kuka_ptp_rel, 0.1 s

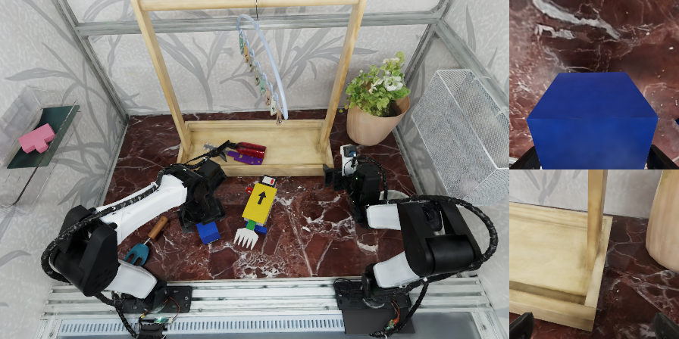R joints 5 85 21 43 -4 -4, 384 -264 103, 92 13 -36, 16 -99 5, 92. L joints -34 84 56 -62 0 -57, 198 168 79, 0 -1 -100, 38 -93 1, 80. Camera -145 2 867, 56 1 -83, -2 -100 -3

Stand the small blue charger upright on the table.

L: PTP_REL {A1 0.01, A2 0.08, A3 0.04, A4 0.07, A5 0.02, A6 -0.05}
L: GRIP(75.7)
